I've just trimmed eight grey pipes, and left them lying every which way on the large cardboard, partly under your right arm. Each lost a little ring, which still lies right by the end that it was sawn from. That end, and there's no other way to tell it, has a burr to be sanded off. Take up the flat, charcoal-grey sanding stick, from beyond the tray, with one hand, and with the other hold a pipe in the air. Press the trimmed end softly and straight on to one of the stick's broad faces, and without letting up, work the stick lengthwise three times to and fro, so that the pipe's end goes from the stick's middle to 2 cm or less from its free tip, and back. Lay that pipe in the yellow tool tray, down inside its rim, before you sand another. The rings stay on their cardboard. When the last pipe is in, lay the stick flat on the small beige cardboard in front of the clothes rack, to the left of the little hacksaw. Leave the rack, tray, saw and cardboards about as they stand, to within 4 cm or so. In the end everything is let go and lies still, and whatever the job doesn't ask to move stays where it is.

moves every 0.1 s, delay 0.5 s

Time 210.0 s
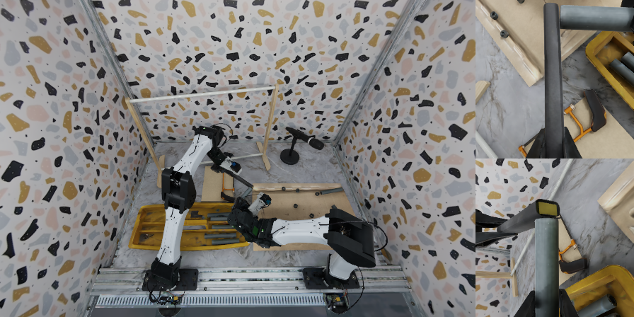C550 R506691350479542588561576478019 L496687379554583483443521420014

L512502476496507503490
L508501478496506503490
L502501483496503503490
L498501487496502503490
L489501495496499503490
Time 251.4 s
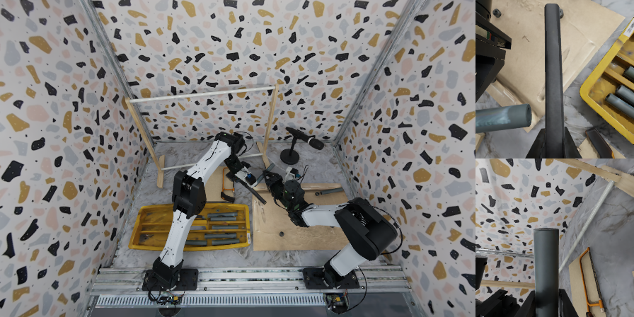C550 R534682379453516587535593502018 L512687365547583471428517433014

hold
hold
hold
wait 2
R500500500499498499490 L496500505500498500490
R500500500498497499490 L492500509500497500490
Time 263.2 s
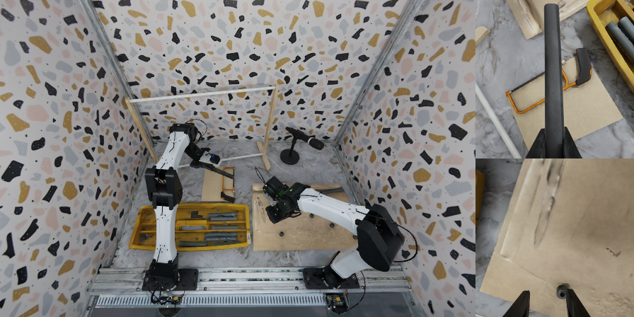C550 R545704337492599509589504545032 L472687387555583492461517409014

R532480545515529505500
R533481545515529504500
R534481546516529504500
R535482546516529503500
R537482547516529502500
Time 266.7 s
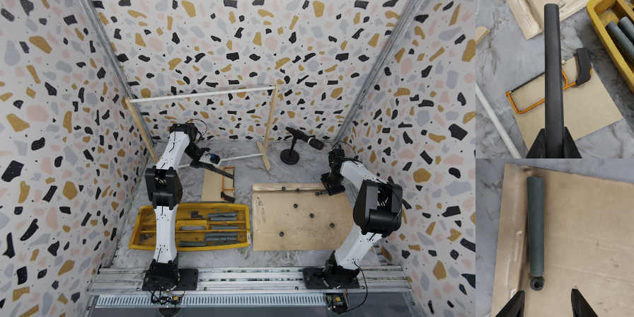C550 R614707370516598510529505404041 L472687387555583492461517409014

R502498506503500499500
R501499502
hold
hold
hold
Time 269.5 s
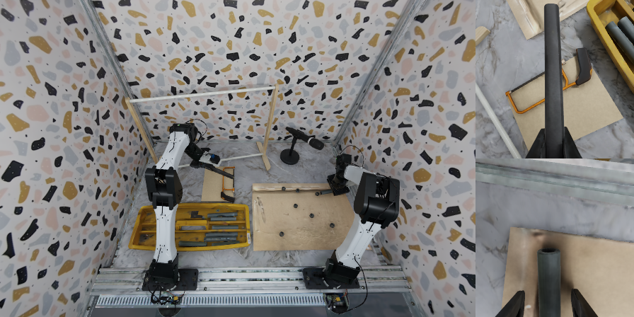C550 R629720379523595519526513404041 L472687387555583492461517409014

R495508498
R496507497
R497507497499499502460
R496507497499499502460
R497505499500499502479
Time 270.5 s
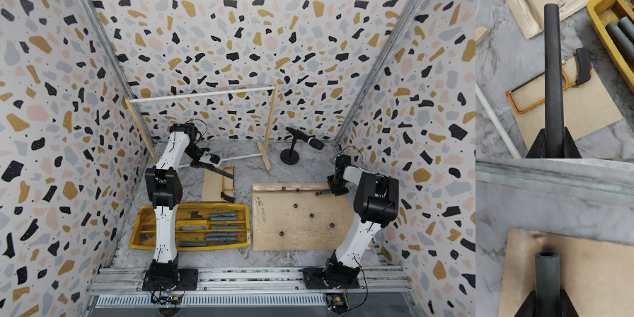C550 R629722379524595519527513404018 L472687387555583492461517409014

R498478499
R498464499
R498462499
R492451502504498501490
R487441505509497500490
R485440507511497499490
R475446509516494500490
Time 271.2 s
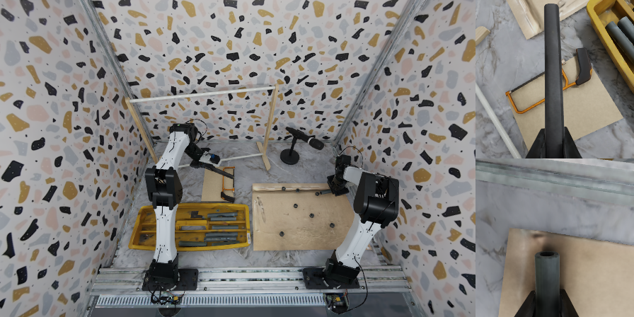C550 R629721378523596519527512405018 L472687387555583492461517409014

R466457508518493501490
R465467505517493502490
R463469508519493503490
R463465513523493503490
R467465513523495503490
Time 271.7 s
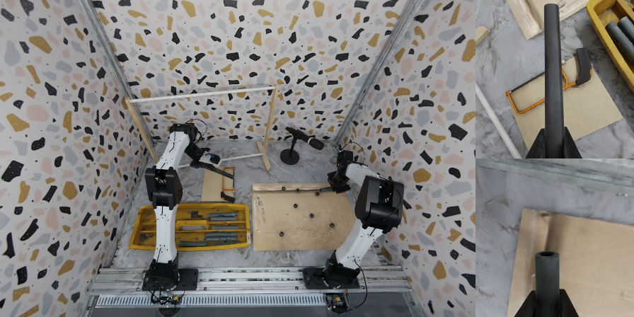C550 R624711378518596521530515406018 L472687387555583492461517409014

R464462515524494504490
R462461518525494505490
R465463516524495505490
R463462516525494505490
R462460516526494506490
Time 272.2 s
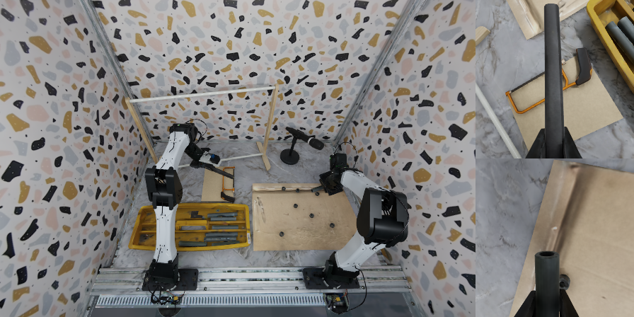C550 R611708376512593535539528412019 L472687387555583492461517409014

R465460516524495506490
R462458517525495507490
R461456517526495508490
R463458515525495508490
R462456515525494509490
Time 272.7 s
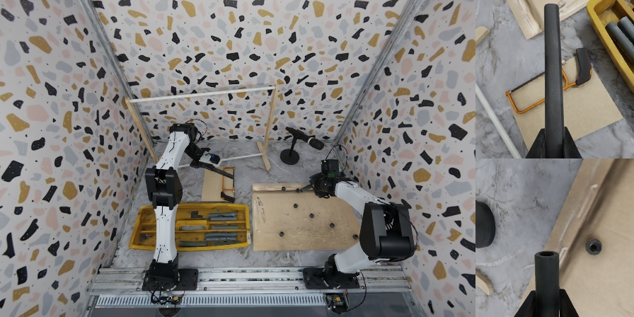C550 R594704376501584554547547425019 L472687387555583492461517409014

R461454516527494510490
R463454515525495509490
R460453515526494510490 L504500499500501500490
R459450515527494511490 L508500498500502500490
R463451514526495511490 L510500497
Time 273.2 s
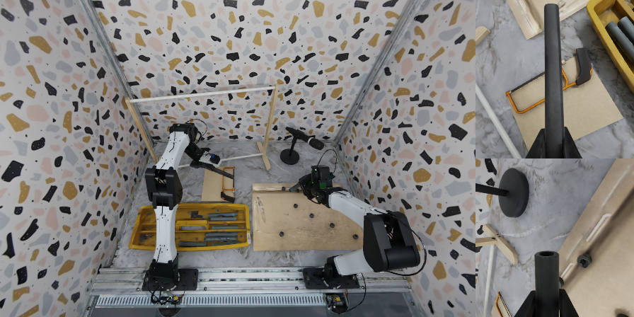C550 R579700377489573567551563441019 L472687387555583492461517409014

R461452513526495512490 L519500494500505500490
R460452514526495513490 L529500490500508500490
R463456513524496512490 L532500488500509500490
R465457512523496512490 L537500485500510500490
R468455512523497513490 L537500483500511500490
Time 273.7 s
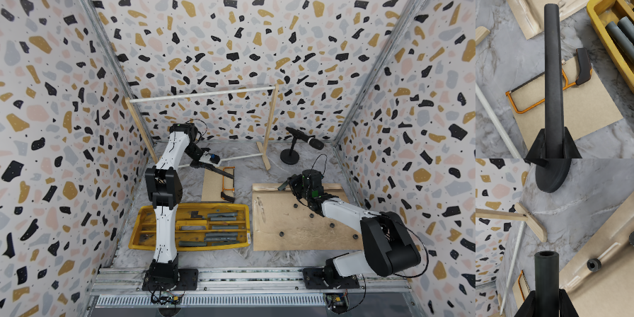C550 R564696378475558577551576460019 L472687387555583492461517409014

R470455511522498513490 L536500483500510500490
R479459510519500511490 L528500487500508500490
R483461506516501510490 L523500488500507500490
R486464503515502509490 L519500490500506500490
R486468501513502508490 L518500490500505500490
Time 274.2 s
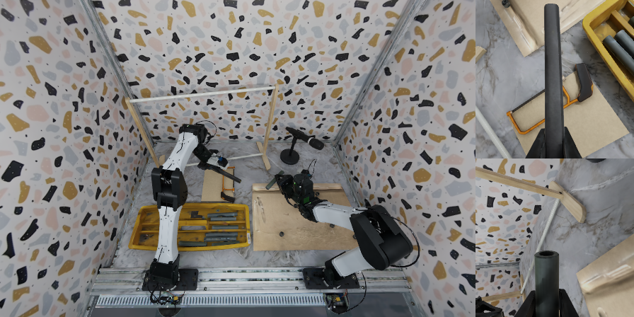C550 R548692380460540582547586480019 L482687383554583487453517413014

R487472501511502508490 L516500490500505500490
R491473502510502507490 L516500491500505500490
R494472503509503507490 L513500492500504500490
R495474502509503507490 L511500493500503500490
R495476500508503506490 L510500494500503500490
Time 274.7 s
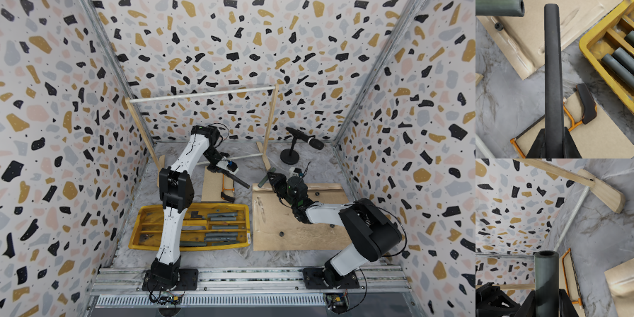C550 R539688380453527584542591494019 L492687379552583482445517419014

R495478499507503506490 L511500493500503500490
R496478499506504506490 L511500493500503500490
R498477502506504506490 L509500495
R500476504506504506490 L506500496
R501476505507504505490 L504500498
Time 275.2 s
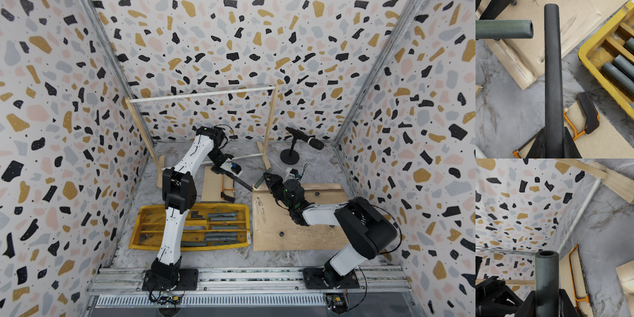C550 R535687379451523584540592498019 L496687376551583480441517421014

R501476505507503505490 L504500498
R501476504506503505490 L504500498
R501477504506503505490 L504500498
R501479504506503505490 L503500498
R500480503505502505490 L503500498
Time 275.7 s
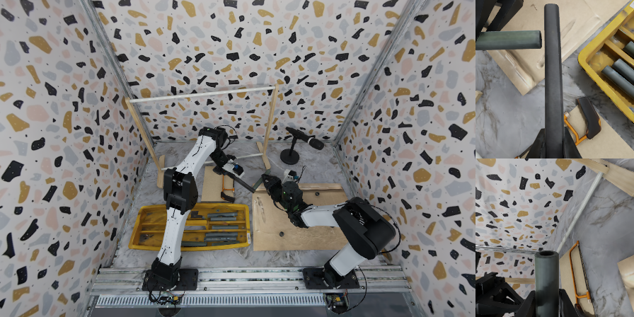C550 R533687377451522585540592498019 L498687375551583479439517422014

R499483503504501504490
R499487502503500503490
R498489501
R499492501
R499496501
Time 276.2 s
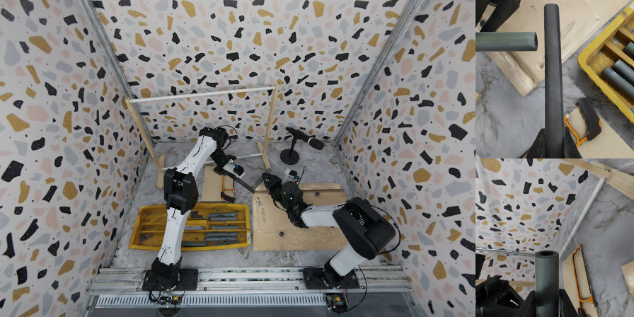C550 R533686378453519586538593500019 L498687375551583478439517423014

hold
hold
hold
R499502500
R500502500
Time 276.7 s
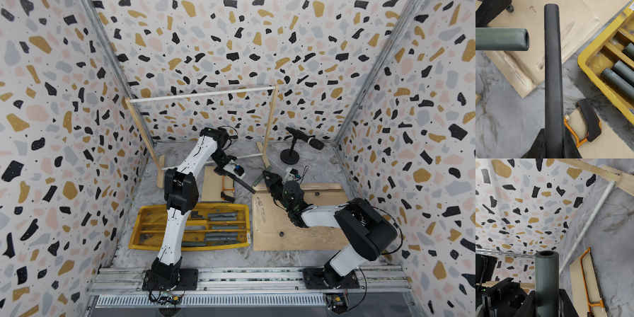C550 R533682379453515587535594503019 L499688374550583478439517423014

hold
R499502500
hold
R500502500
hold
R499504497 L506498496500502500490
R497505495500500499490 L513499491500504500490
R496506492 L522499484500507500490
R494508489 L528498479500509500490
R494510488500502498490 L526498480500509500490
R496512488500503498490 L520498484500507500490
R498514489499504498490 L510498492500504500490
R497515489498502497490 L505498498
R498516490497501497490 L497498506501499499490
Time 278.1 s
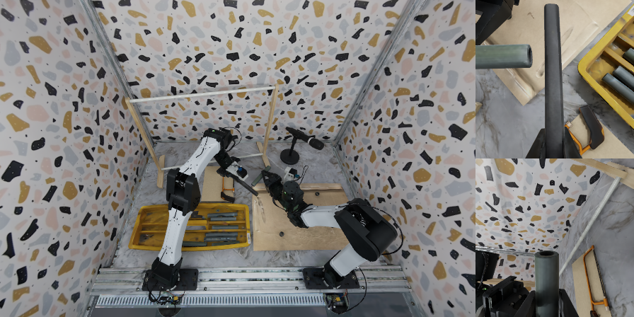C550 R531681378452514586534594504019 L503688372549584476435517426014

R498516492497500497490 L492498512502497498490
R499516492497499497490 L481498521502493498490
R498517493497499497490 L472498528502490498490
R499517493497499497490 L464498532502488498490
R499517493497498497490 L462498532502488498490
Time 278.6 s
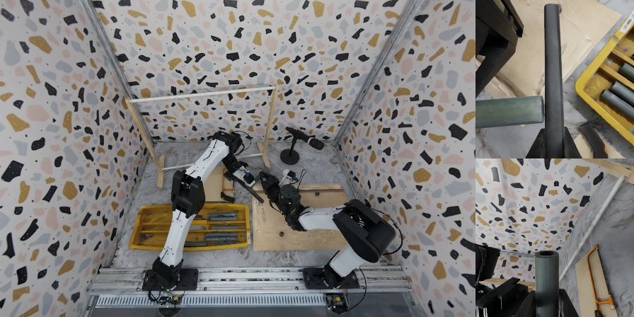C550 R529680375455511588534594505019 L509688366546584471430515431014

R499516494497498497490 L471498524502490499490
R498512496497498498490 L479498519502493498490
R497508497498498498490 L490498513502495498490
R497506497 L496498510502497498490
R497506497 L505497505502499498490
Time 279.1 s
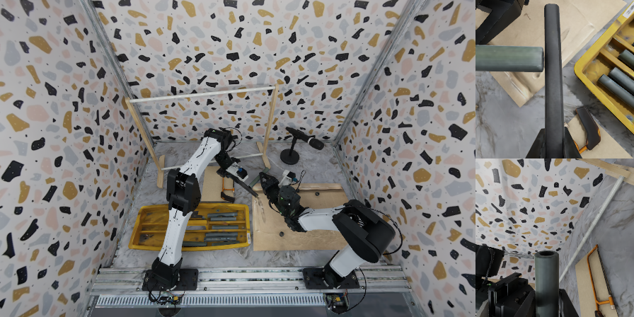C550 R529680375456511589534594505019 L500688372549584476437515424014

R497506497 L513497501502502498490
R497505498 L525497493502505498490
R498505498 L535497486502508497490
R498502499 L534496487502508496490
L536496485502508496490
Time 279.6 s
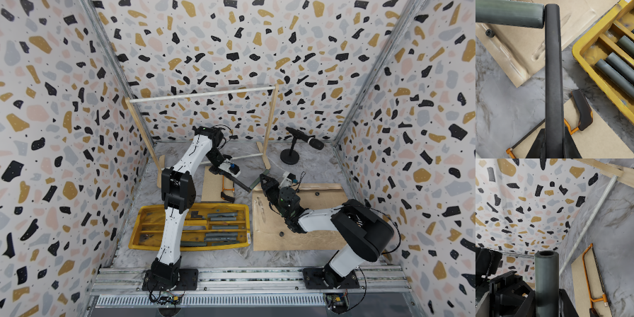C550 R530682374456513589535594504019 L493688376550584478441514420014

R499498500 L536496484501508495490
R499497500 L529495489501505495490
R499497500 L528495489501505495490
R499497500 L525495492501504494490
R499497500 L520495497502502494490
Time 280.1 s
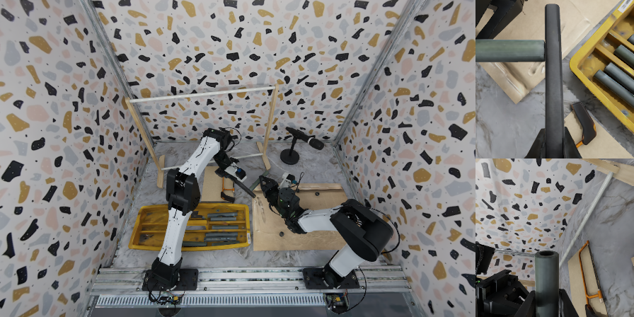C550 R529684373455515588536593503019 L500688371545585474434513426014

R499497500 L517495501502501494490
R499497500 L508495508502498494490
R499497501 L501494515503496494490
R499497501 L490495524503492494490
R499497501 L480494531503489494490
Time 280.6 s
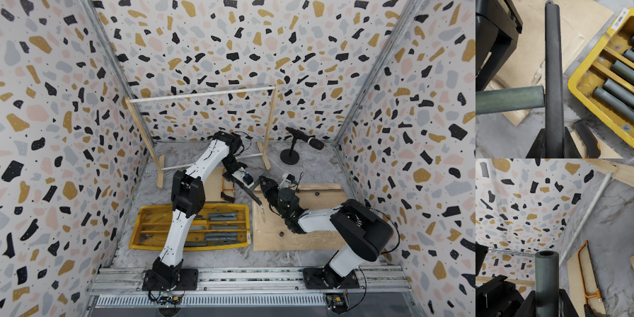C550 R529685373455515588537593502019 L507688365542586470428511432014

R500497501 L480495531503489494490
R500497501 L476495533504489494490
R501497501 L475496531504489495490
R501498501 L482496526504491495490
R501498501 L484496524504492496490
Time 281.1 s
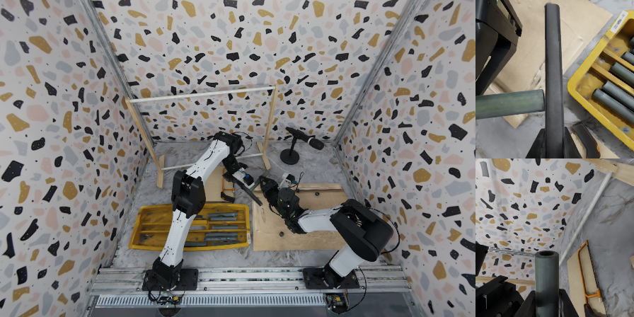C550 R529685373455515588537593503019 L506688365543585469429511431014

R501498501 L488496521504493496490
R501499501 L494496517504495496490
L497496516504495496490
L506496510504498496490
L515496505504501496490
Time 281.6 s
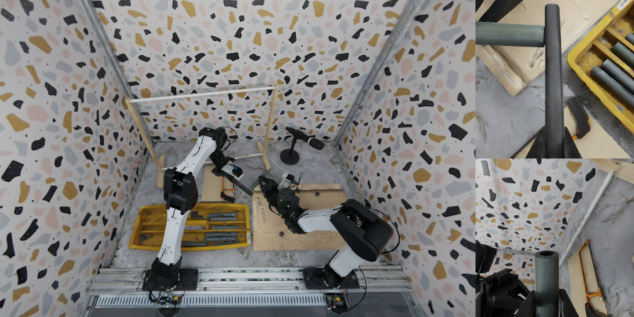C550 R529684373454515588537593503019 L495688373547585475438512422014

L527496497504504496490
L537496490504507496490
L536496490503507496490
L537495486502508495490
L536494485502508495490
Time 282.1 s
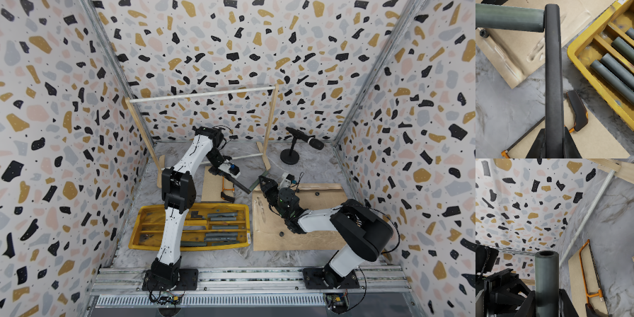C550 R529684373455515588536593503019 L493688374548585476440512421014

L529494490502506495490
L527494491502505494490
L525494493502504494490
L520494498502502494490
L516494500502501494490
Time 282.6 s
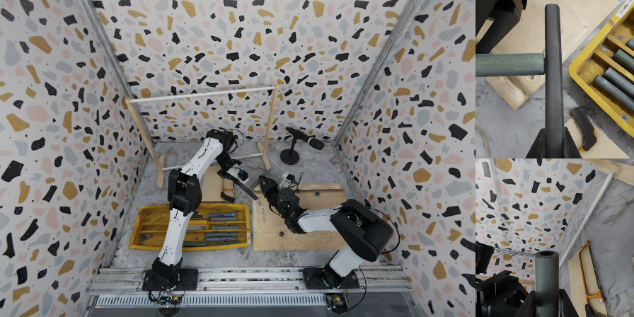C550 R529684373455515588537593503019 L502689369544585473432512428014

L508494508502498494490
L500494515502496494490
L489494524503492494490
L479494531503489494490
L480495531503490494490
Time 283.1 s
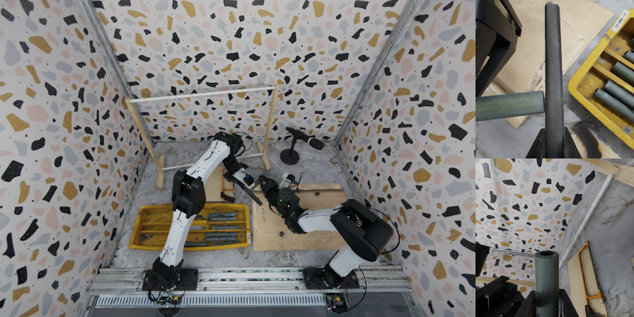C550 R529684373455515588537593503019 L508689364542585469427511432014

L476495532504489495490
L475495531504489495490
L482495525504491496490
L484496523503492496490
L487496520504493496490
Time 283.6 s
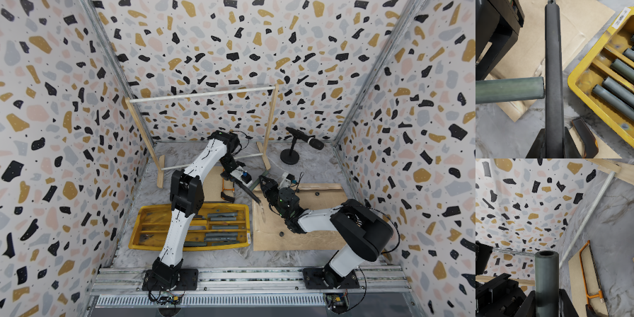C550 R529684373455515588537593503019 L505688366544585470430511429014

L493495517504495496490
L497496515504496496490
L506496509503499496490
L515496504503501496490
L527495496503505496490
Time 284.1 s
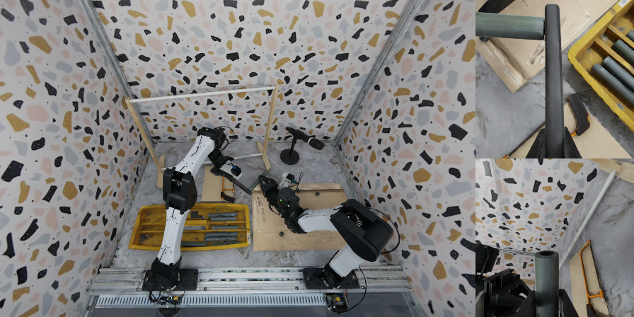C550 R529684373454514588536593504019 L494688374548585476439512421014

L537496489504508496490
L537495490504508496490
L537495486503508496490
L534495487502507495490
L528494490502505495490
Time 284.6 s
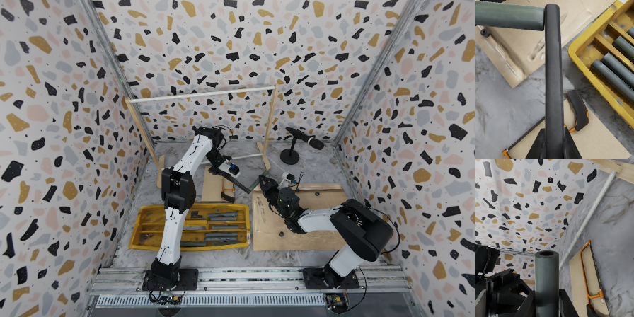C550 R529684373455514588536593504019 L493688375548585477440512421014

L527494491502505495490
L526494492502505494490
L520494496502503494490
L516494500502501494490
R503499504 L513494503502500494490
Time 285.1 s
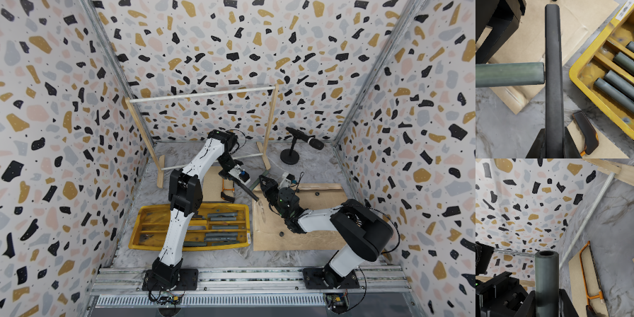C550 R529684373455514588537593503019 L504689368544585472431512429014

R507498507 L512494504502500494490
R509497510 L512494504502500494490
R510496511 L511494504502500494490
R508496509 L509494503501500495490
R508494509 L506495503501500496490
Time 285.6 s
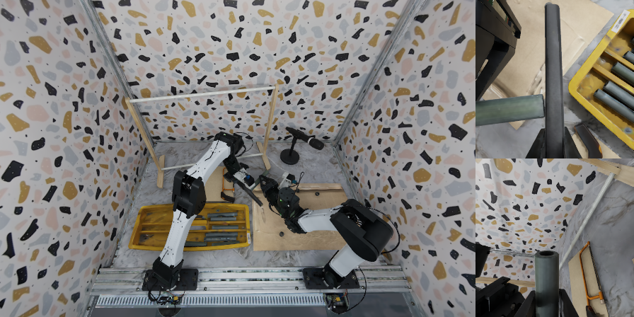C550 R529684374455514588536593503019 L508689364542586469427511432014

R509493510 L503496502
R509492511
R509491511
R508490511
R507489510502503500490 L498502501
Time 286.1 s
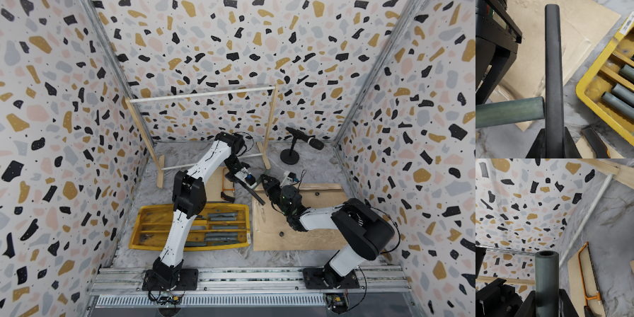C550 R531684375453515587536593503019 L511688365545584471428515433014

R506489509503503500490 L498502500
R506489508503504501490 L498502500
R506488508503504501490 L498503500
R506488508503504501490 L498502500
R506489508503504501490 L498503500
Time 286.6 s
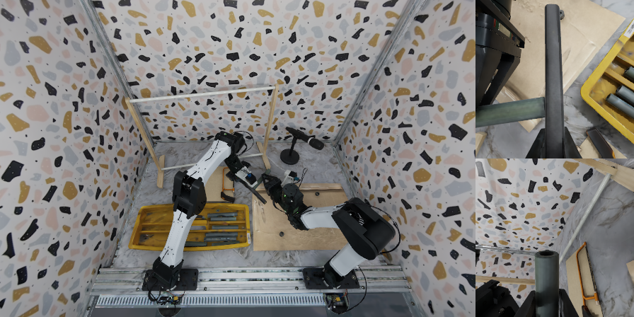C550 R532685376452517586536593502019 L512687365548583471428518433014

R506490506503503501490 L498503499
R506493504502503500490 L497503499
R505495502 L497503499
R503496502 L497503499
R503498502 L498503498
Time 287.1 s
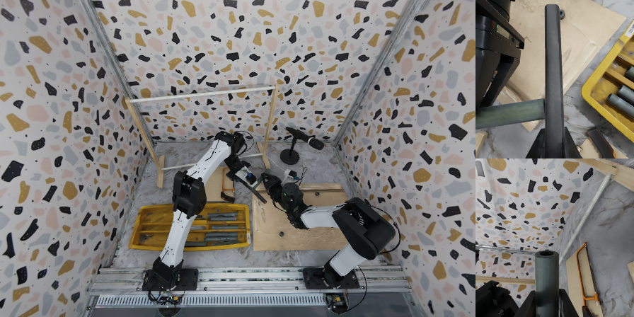C550 R532684377451517586536593502019 L512687365548583472428518433014

R502500501 L498503498
L498503498
L498502499
L498502498
L498502498
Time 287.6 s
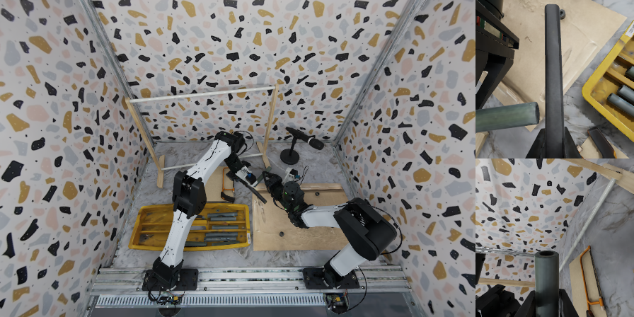C550 R533682378453515587535593503019 L512687366548583472428519433014

L498502498
hold
hold
hold
hold
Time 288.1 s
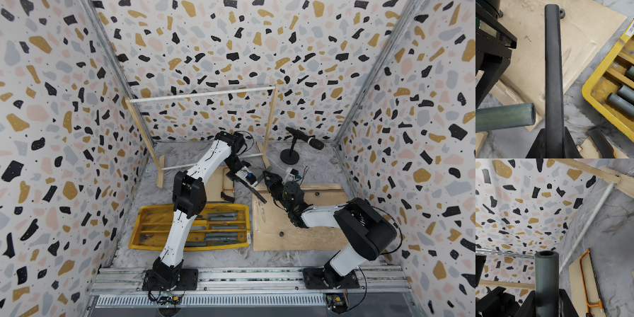C550 R534682378454515587536593503019 L512687366548583472428518433014

R500500500499498500490 L496498503500498500490
R500500500499496499490 L493498506
R500500500496492498490 L482498515500494500490
R499500500494487496490 L471498523500490500490
R497500499492483495490 L463498530501487500490
R495502498491481493490 L460499531501487500490
R493506495490480493490 L464499527501489500490
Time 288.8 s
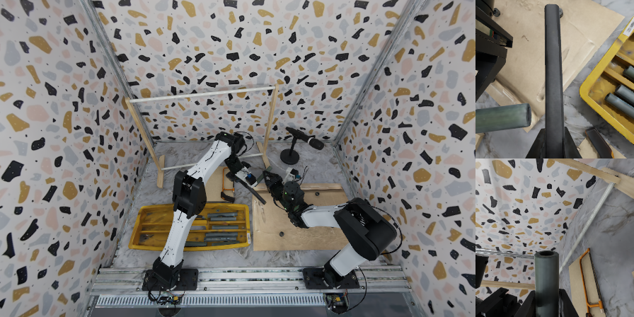C550 R534682378454515587536593503019 L512688365547583471428517433014

R492510493489479492490 L465498524501489499490
R493511492489478491490 L464498523501489499490
R494509492490478491490 L464498522501489499490
R494508491490476490490 L462498521501489499490
R493508488489474489490 L462498520501489499490
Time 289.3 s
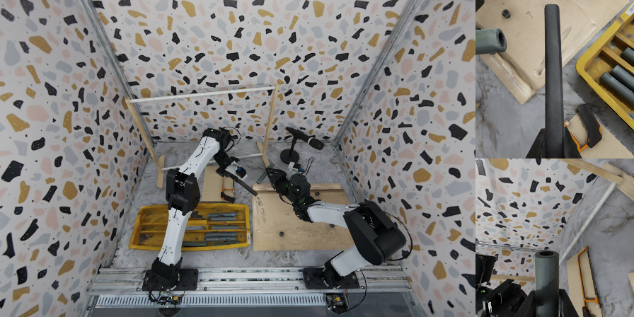C550 R537680381446521581539592502019 L499688373550584477438516424014

R490510484489472488490 L470499515501491499490
R487516479488470486490 L478499511501493499490
R483524472487470485490 L490499506501497499490
R481531467486470484490 L497497505
R479533460487471483490 L500497504
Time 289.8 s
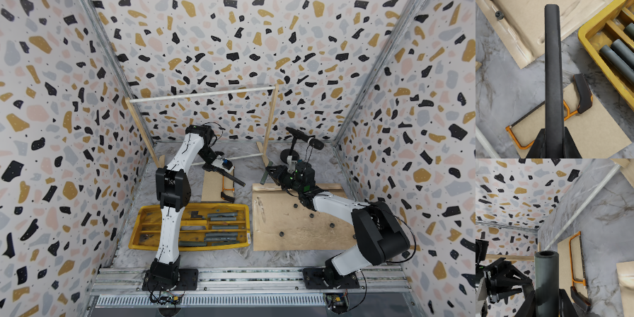C550 R537680382433534566548588504018 L484688381553583485450516415014

R477532457488471483490 L500497504
R474529454490471484490 L500496504
R473528453491471484490 L500496504
R475527454493472484490 L500496504
R477526455494472484490 L500497504
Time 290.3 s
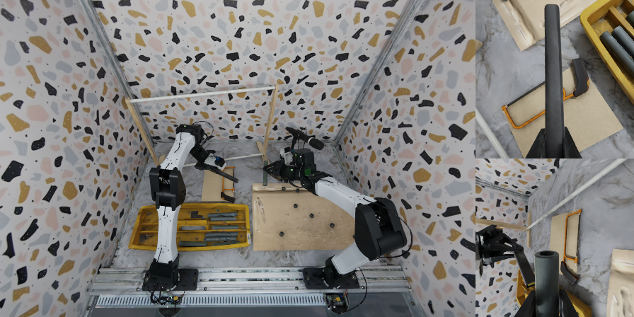C550 R534678380424549542559579515019 L477688384554583487456515411014

R479526456495473483490 L500498503
R481526458496474482490
R482526459498475482490
R483526459499475482490
R484525460500476483490
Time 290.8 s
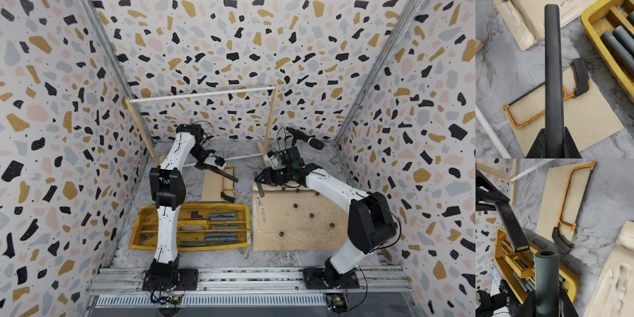C550 R524683368426565516566567534019 L477688384554583488456516412014

R485525461501476483490
R485524462503476483490
R485524462504476483490
R486524463505476484490
R487524464506477484490
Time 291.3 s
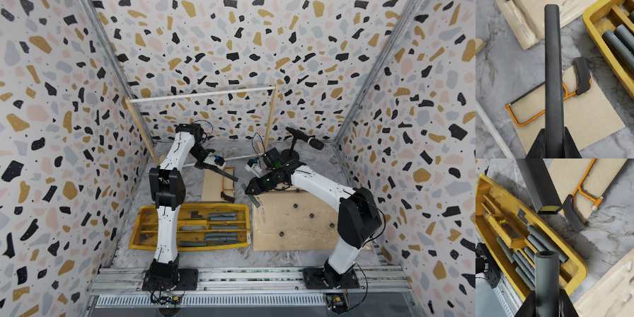C550 R515686357436577498563554556019 L477687385554583489456517412014

R487524465507477485490
R487523466507477486490
R486523467508477487490
R487523467509477488490
R487523468510477488490
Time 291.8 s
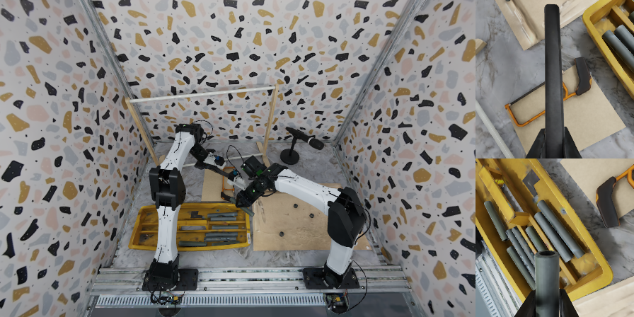C550 R504691344452587490547535581019 L477687385554583489456517412014

R486523468511477489490
R485522470511477491490
R486522470511478492490
R490532478509483493490
R493539486506488495490
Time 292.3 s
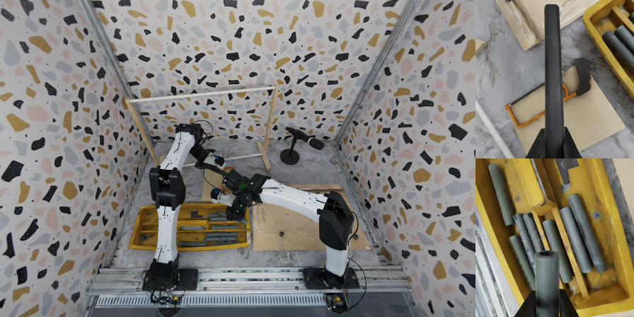C550 R494694332464593492522517596019 L477687385554583489456517412014

R498544492503492495490
R505539493500496494490
R506536494499498494490
R506532495498499495490
R507533494497500494490
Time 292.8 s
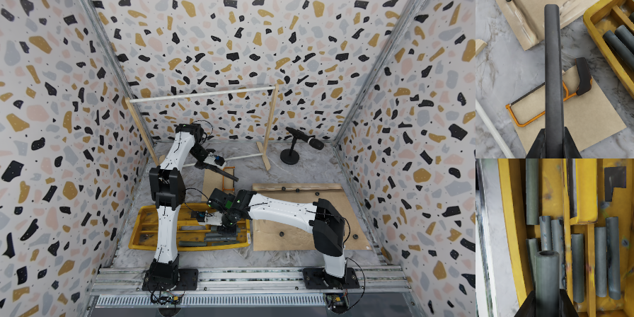C550 R486698321470595498495500600019 L477687385554583489456517412014

R509534493497500494490
R510533492496500493490
R510529492496500493490
R509528492496500494490
R510528492496500494490
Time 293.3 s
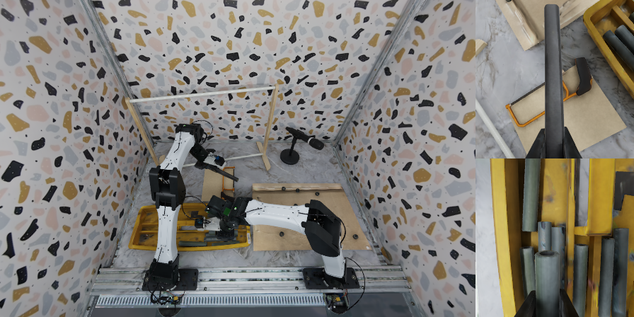C550 R484706322469595502490495599019 L477687385554583489456517412014

R511530492496500493490
R511528492496500493490
R511525491496500493514
R512523491496500493510
R512522491495500493508
